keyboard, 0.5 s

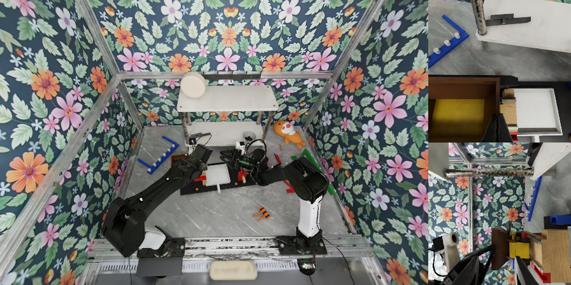R 46 735 509, -94 0 35, 0 100 0, 39. L -85 718 466, -7 71 70, 99 -3 14, 4. Camera 908, 0 78 63, 100 0 0

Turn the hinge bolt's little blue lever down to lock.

L> a5 r2 s13 k1 q1 j1 z17
